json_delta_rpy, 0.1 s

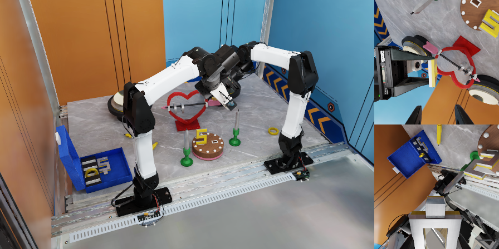R 234 -59 251, -22 85 -48, -51 -52 -69, 43. L 162 -14 318, 61 -31 -73, -16 86 -49, 38. Camera -760 404 920, 75 -26 -60, -33 -94 0

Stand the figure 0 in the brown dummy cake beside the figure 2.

{"right": {"position": {"x": -0.1, "y": 0.3, "z": 0.3}, "rotation": {"roll": 0.1, "pitch": -0.1, "yaw": 0.0}, "grip": 0.00}, "left": {"position": {"x": -0.4, "y": 0.1, "z": -0.4}, "grip": 0.39}}
